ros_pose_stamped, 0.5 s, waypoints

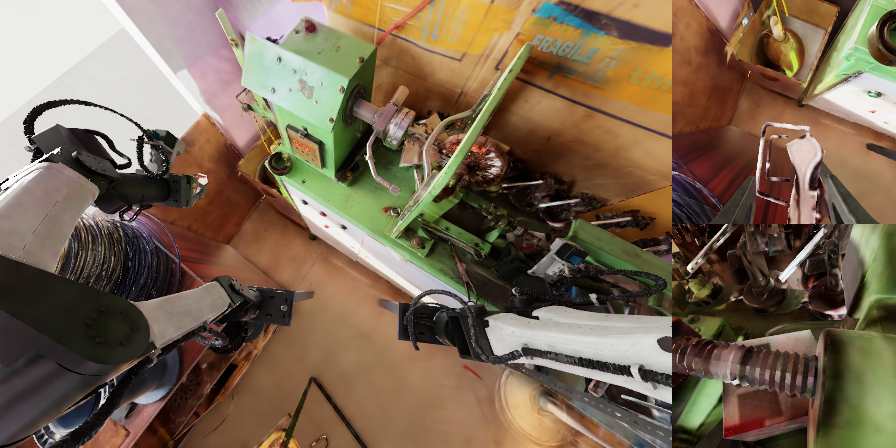R 190 -422 110, 86 -25 -43, -31 -95 -5, 56. L 252 389 207, 46 -4 -89, -9 -100 0, 50. Camera 57 -2 666, 28 8 -96, 10 -99 -5
right_pose: {position: {x: 0.1901, y: -0.4221, z: 0.1103}, orientation: {x: 0.834, y: -0.145, z: 0.528, w: 0.061}}
right_gripper: {position: 0.0563}
left_pose: {position: {x: 0.2517, y: 0.3888, z: 0.2071}, orientation: {x: 0.971, y: -0.042, z: 0.236, w: 0.011}}
left_gripper: {position: 0.0501}

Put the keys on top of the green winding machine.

right_pose: {position: {x: 0.1745, y: -0.4071, z: 0.1056}, orientation: {x: 0.838, y: -0.153, z: 0.522, w: 0.047}}
right_gripper: {position: 0.0511}
left_pose: {position: {x: 0.2513, y: 0.3885, z: 0.2075}, orientation: {x: 0.971, y: -0.041, z: 0.235, w: 0.011}}
left_gripper: {position: 0.0433}
